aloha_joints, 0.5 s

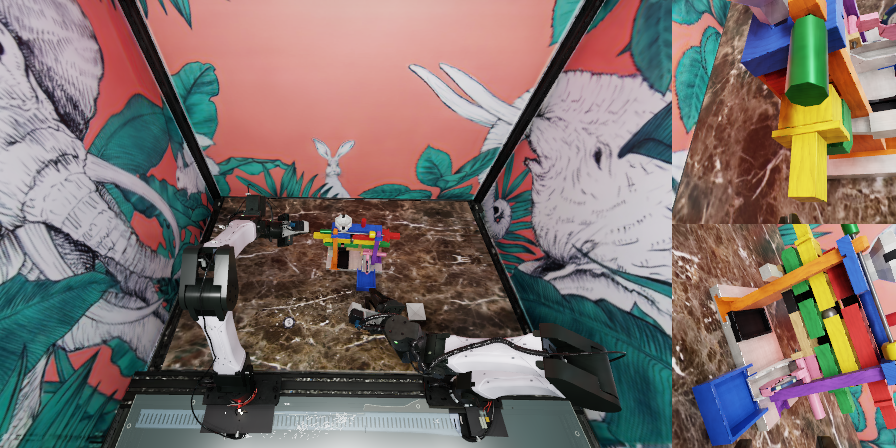R joints 72 68 18 27 44 -43, 212 -52 143, 88 38 -27, 41 -36 84, 30. L joints -1 109 78 -25 56 85, 437 152 153, 29 -84 -45, -87 -4 -50, 0. Camera -129 56 874, 64 -1 -77, 1 -100 1
[-0.013, 1.907, 1.368, -0.437, 0.985, 1.490, 0.00, 1.248, 1.195, 0.320, 0.475, 0.771, -0.752, 0.31]

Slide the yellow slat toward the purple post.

[-0.006, 1.921, 1.317, -0.359, 0.994, 1.495, 0.00, 1.248, 1.195, 0.320, 0.475, 0.771, -0.752, 0.30]
